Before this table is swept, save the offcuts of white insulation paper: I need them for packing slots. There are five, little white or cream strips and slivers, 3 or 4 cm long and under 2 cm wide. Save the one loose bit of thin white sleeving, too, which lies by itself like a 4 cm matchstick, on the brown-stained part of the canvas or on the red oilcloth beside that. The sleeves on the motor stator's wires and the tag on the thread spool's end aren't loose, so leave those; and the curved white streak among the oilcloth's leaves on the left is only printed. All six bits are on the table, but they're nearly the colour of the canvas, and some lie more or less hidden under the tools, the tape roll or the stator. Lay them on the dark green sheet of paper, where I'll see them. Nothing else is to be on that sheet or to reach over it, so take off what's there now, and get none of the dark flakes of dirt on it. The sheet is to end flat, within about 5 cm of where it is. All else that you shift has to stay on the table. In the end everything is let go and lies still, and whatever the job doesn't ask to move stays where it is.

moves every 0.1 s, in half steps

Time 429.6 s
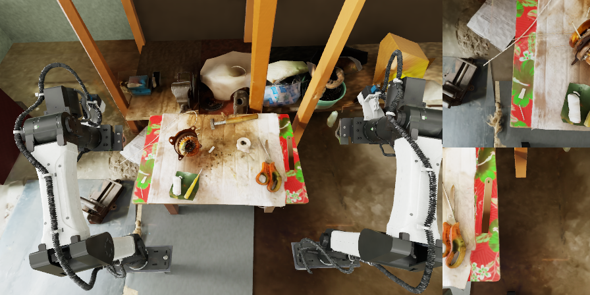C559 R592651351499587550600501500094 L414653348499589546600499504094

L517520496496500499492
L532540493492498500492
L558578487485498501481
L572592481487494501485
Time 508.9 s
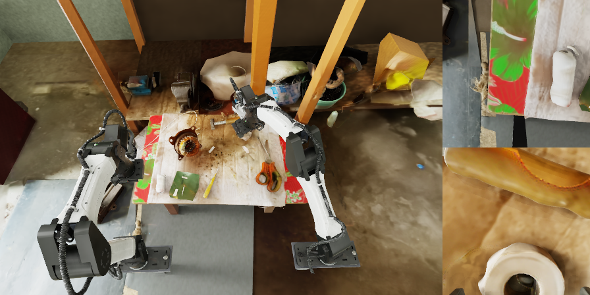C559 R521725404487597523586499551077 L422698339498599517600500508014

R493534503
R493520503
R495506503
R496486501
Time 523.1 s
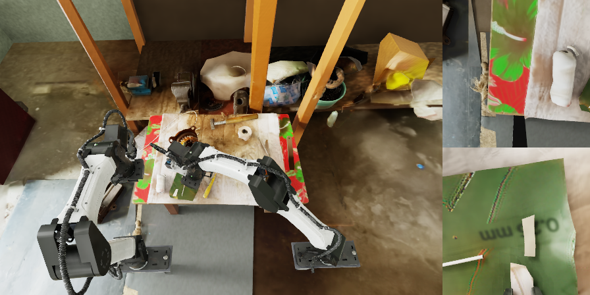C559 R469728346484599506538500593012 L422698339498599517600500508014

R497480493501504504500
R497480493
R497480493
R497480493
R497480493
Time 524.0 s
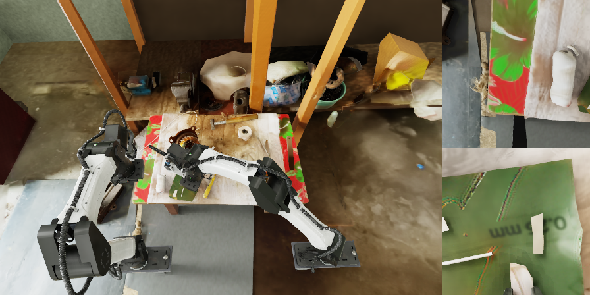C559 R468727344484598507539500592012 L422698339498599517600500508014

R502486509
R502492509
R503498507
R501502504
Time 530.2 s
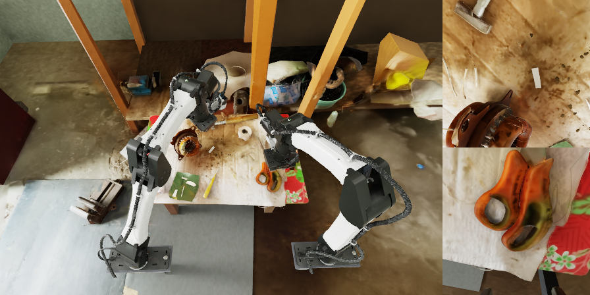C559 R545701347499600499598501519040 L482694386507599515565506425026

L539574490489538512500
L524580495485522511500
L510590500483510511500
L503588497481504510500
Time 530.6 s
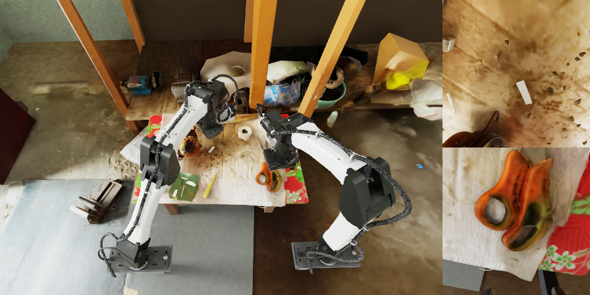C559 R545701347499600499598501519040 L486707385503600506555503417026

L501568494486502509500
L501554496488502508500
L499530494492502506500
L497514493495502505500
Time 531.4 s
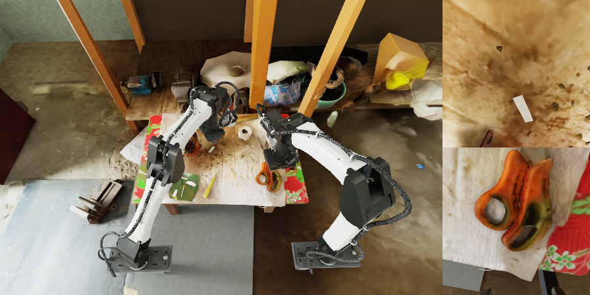C559 R545701347499600499598501519040 L487715385500600501555501416026

L498506491
L497506493
L497504497
hold
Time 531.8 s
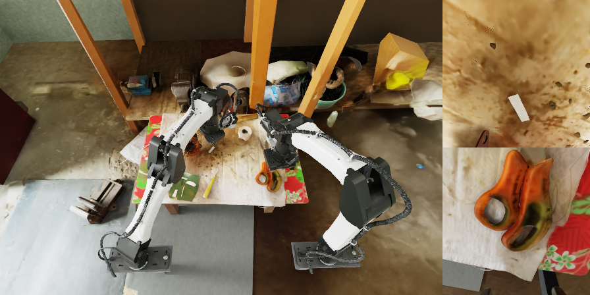C559 R545701347499600499598501519040 L487716384499600499554500416026

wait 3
L498514500
L496526499
L496542501
L500540510505500495500
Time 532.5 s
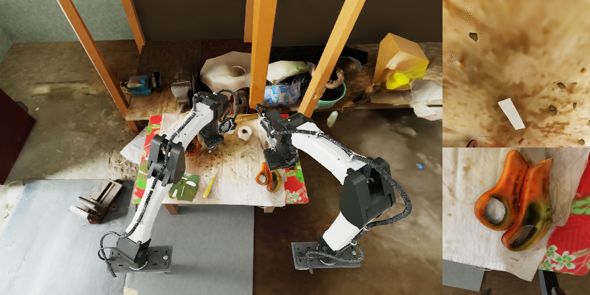C559 R545701347499600499598501519040 L485723381496600494554497416026

L504528519512498492500
L507516524514498491500
L510502527516498491500
L510496527517498489500
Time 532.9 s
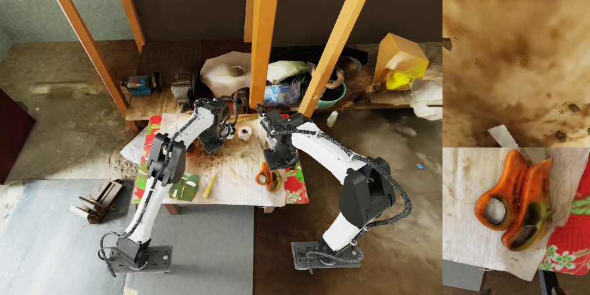C559 R545701347499600499598501519040 L484729380495600492554496416026

L508502527514498491500
L508510527514498491500
L508510527512498492500
L510508527512498492500
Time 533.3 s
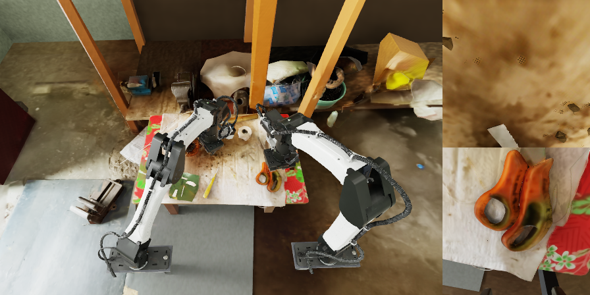C559 R545701347499600499598501519040 L484729380496600493554497416026

L510508527512498492495
L510508527512498492495
L509508525512498492494
L509508523510498492494
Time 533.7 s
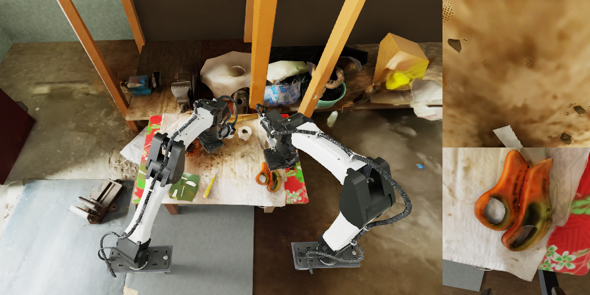C559 R545701347499600499598501519040 L484729381495600495554499416018

L510508521510498492494
L512508517508498492494
L515508516506500491495
L513508515506500491495
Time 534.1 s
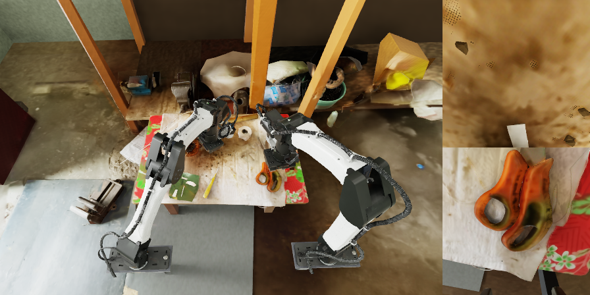C559 R545701347499600499598501519040 L484729382495600497554500416010

L511508515506498491495
L511508513506498493495
L509508512506498493495
L509508512506498493495
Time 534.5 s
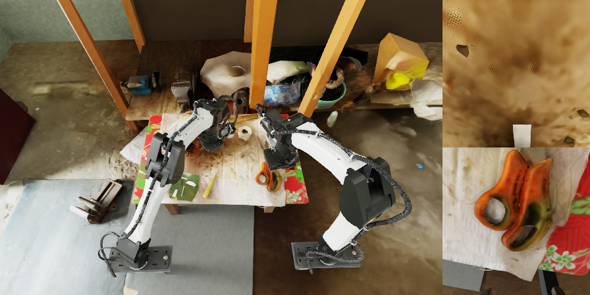C559 R545701347499600499598501519040 L484729382495600497554500416007

L509508512506498493495
L509496512504498493507
L509482512504498493500
L509462512506498493500
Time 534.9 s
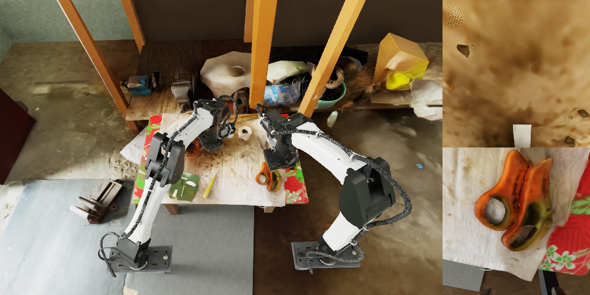C559 R545701347499600499598501519040 L484729382496600497554500416007

L509440512506498491500
L510420510508498492500
L506404501506500493500
L499408494503500495500
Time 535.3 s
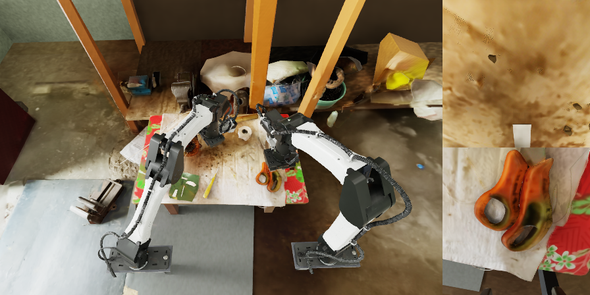C559 R545701347499600499598501519040 L486723385498600502554503416007

L498412491
L497430487
L496442489
L497454487
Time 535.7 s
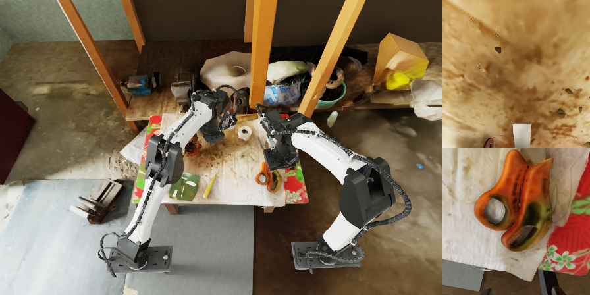C559 R545701347499600499598501519040 L486718385498600502554503416007

L498456489
L500456492
L499456494
L501456496503498495500
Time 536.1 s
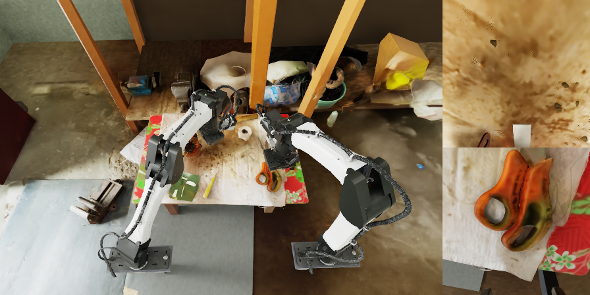C559 R545701347499600499598501519040 L486718384498600501554502416007

L502460498503498495500
L502468500503500495500
L502482502
hold
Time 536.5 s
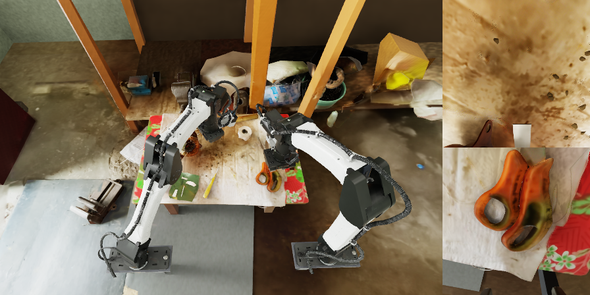C559 R545701347499600499598501519040 L486712384501600502554502416007

L498506502
L498508502
L498508502
L498508502
L498508502
L498506502
L500506502
L500506502
L500506500
L502506500
L503490476500490500500
L505472452500482502500
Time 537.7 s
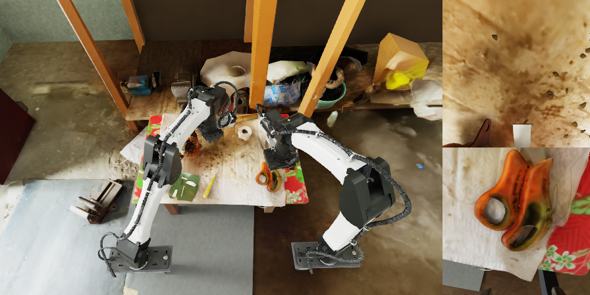C559 R545701347499600499598501519040 L485713382499600500555500416007

L499470405500464500500
L499464379507448497500
L486470362509438498500
L477480374513430495500
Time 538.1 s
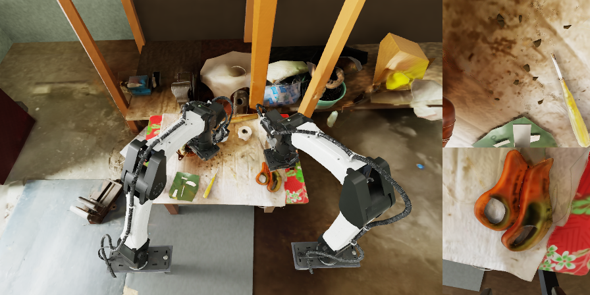C559 R545701347499600499598501519040 L479709359496600495571499430007

L453494391513428495500
L435504399511426496500
L439508418511434496500
L445512434509440496500
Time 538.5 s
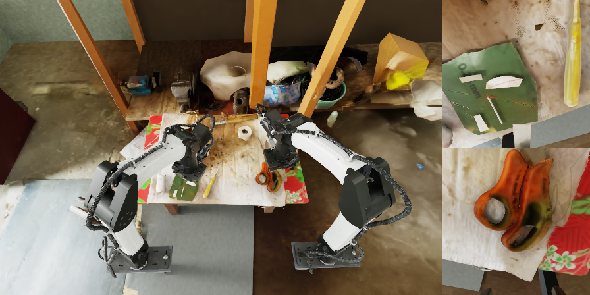C559 R545701347499600499598501519040 L468709339497600497589501454007

L465538463509456496500
L478562481507468497500
L494570499507480497500
L504562509507488497500
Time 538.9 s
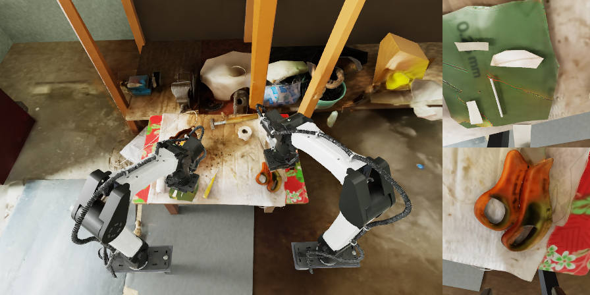C559 R545701347499600499598501519040 L463717333498600497594501467007

L509548516507490497500
L507544514504492499500
L503546507502492500500
L500546502500494502500
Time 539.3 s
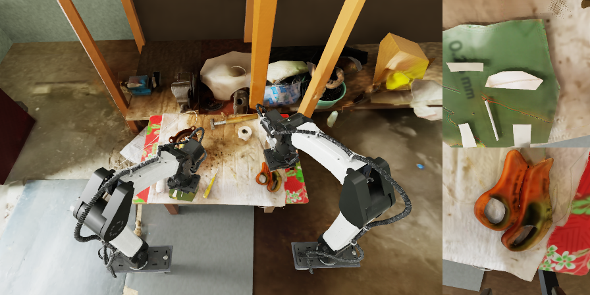C559 R545701347499600499598501519040 L464721335500600501595500468007

L498536502500494502500
L500528502498494502500
L498522500497494503500
L497522497497494503500
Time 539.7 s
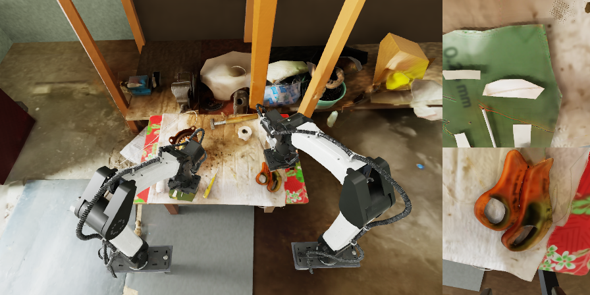C559 R545701347499600499598501519040 L464723336500600501595500468007

L497520497497494503500
L497520497497494503500
L495518495497496503500
L497510497
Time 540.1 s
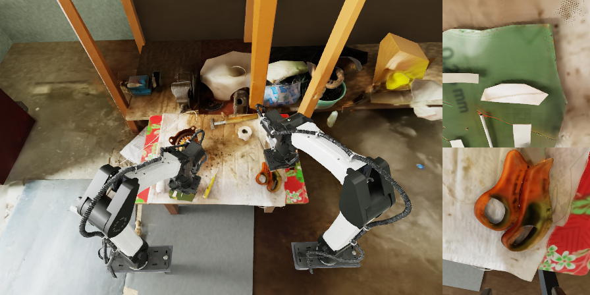C559 R545701347499600499598501519040 L464725335500600500595500470007

L498504500
hold
hold
hold
hold
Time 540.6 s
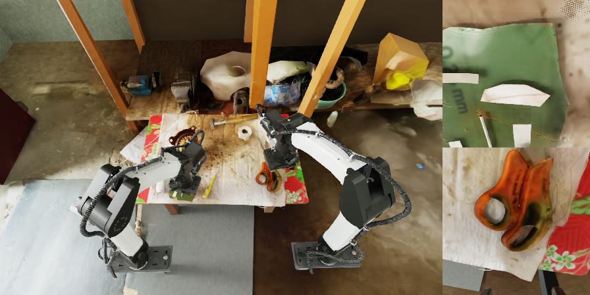C559 R545701347499600499598501519040 L464725335499600500596500470007

R497518522500504500512 L500500500500500500514
R494538544500510500512 L500500500500500500513
R490560570502516500520 L500500500500500500508
R483562593508520502515
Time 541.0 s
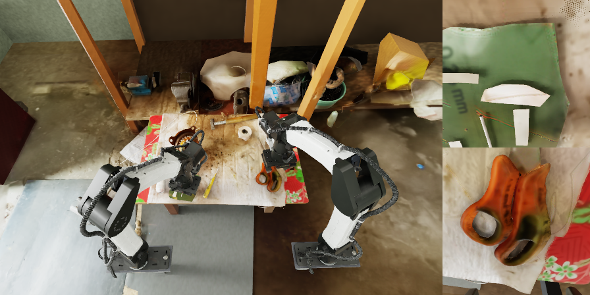C559 R546710350503600493599499515062 L464725335499600500596500470020

R479544592513518505514 L500474500
R479526581517514506507 L500450500
R483504556515510505500 L484410500502498500500
R485492540513506505500 L470376504504494499500
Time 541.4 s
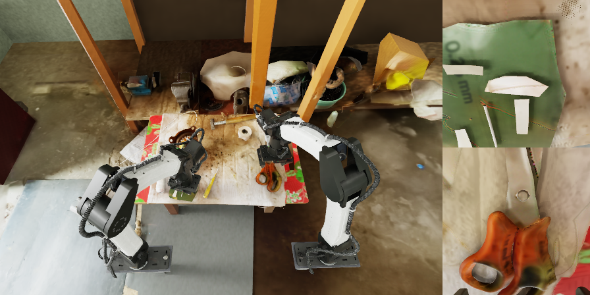C559 R544716358501600494600499509072 L464721336499600499596501471020

R489488530511504505500 L425372505513482497500
R490490526509504504500 L383388502515474497500
R490490524510504502500 L356416494514472501500
R491490523510504502500 L351438489514474503500
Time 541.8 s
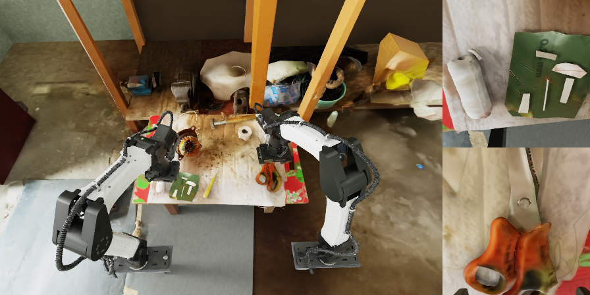C559 R544716360501600496600500508072 L446704340503599510600498491020

R494492519508502502500 L371462483511482505500
R495496511 L389474485509488504500
R499498506 L421478488509496504500
L445478491507500504500
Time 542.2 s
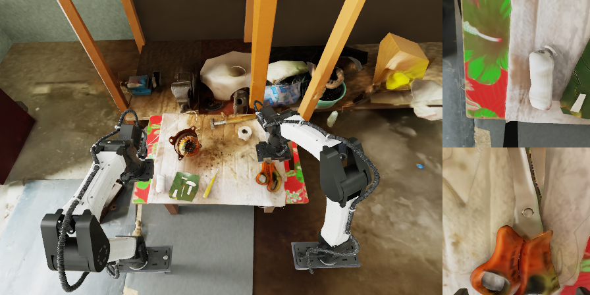C559 R543715362499600499600501507072 L428701340500599514600499505020

L473482492505506503500
L488484491506508501500
L496484491506508501500
L498484491504506501500
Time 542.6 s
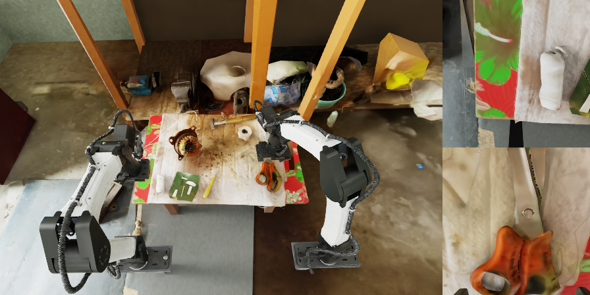C559 R543715362499600499600501507072 L426701340499599515600500505020

L498484491504506501500
L498486491504506501500
L497488493
L499492494
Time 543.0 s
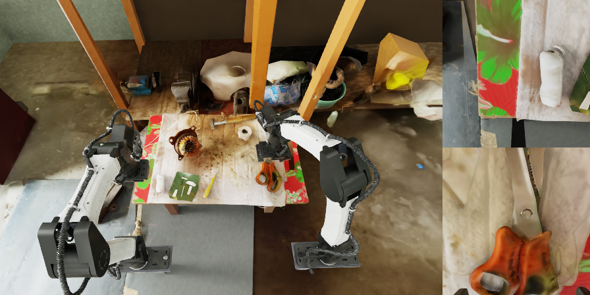C559 R543715362500600499600500507072 L426699339499599517600500502020

L501498496
hold
hold
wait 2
R502518502
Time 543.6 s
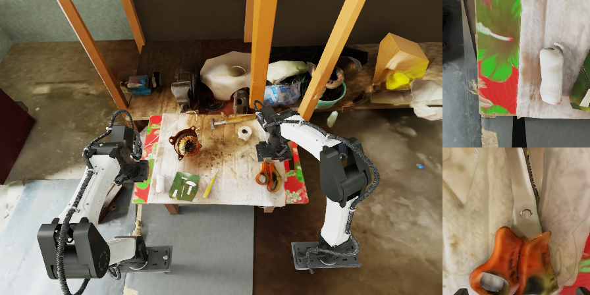C559 R543715362500600499600500507072 L426699339499599517600500502020

R502534502
R502550502
R505560497
R506556493
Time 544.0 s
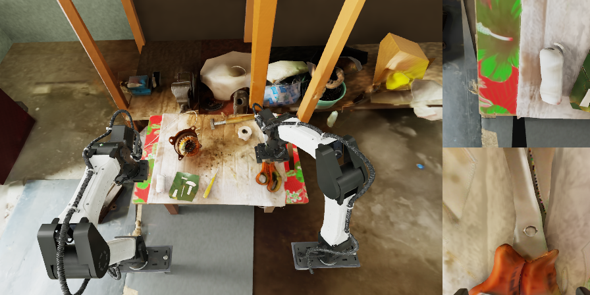C559 R543721363500600499600500507072 L426699339499599517600500502020

R505550495
R505540495
R505536495
R506528493
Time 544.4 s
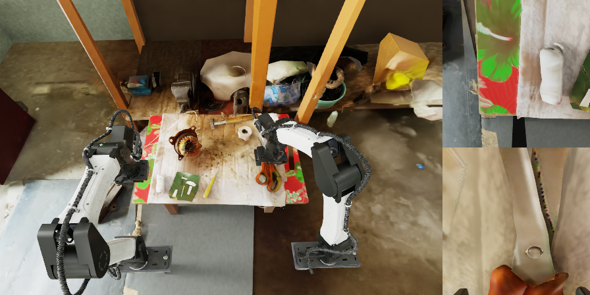C559 R543726363500600500600500507072 L426699339499599517600500502020

R506520491
R509514490
R509514488
R509512486
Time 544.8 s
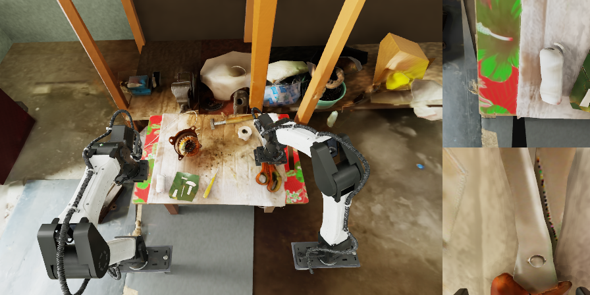C559 R542727364499600501600501507072 L426699339499599517600500502020

R509512486
R509508490
R505504495
R504502499
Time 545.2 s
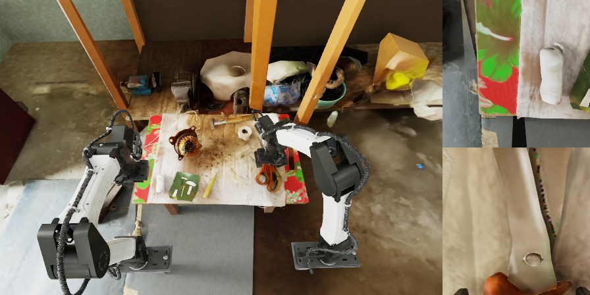C559 R543728362500600499600500507072 L426699339499599517600500502020

hold
hold
hold
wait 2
R498498500500500500491
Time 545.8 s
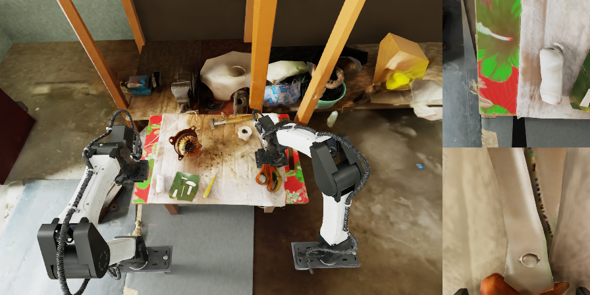C559 R544728362500600499600500507070 L426699339499599517600500502020

R500498500500500500491
R500498500500500500482
R500498500500500500482
R500498500500500500482
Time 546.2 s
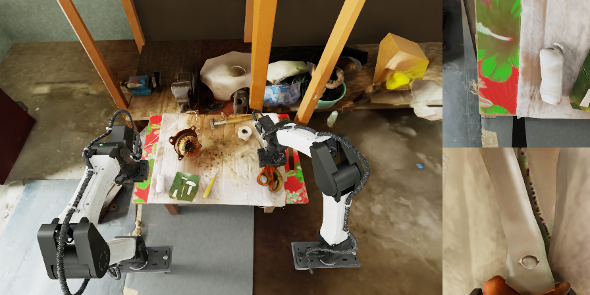C559 R543728362500600499600500507053 L426699339499599517600500502020

R500498498500500500482
R500498498500500500482
R500498498500500500491
R500500498500500500491
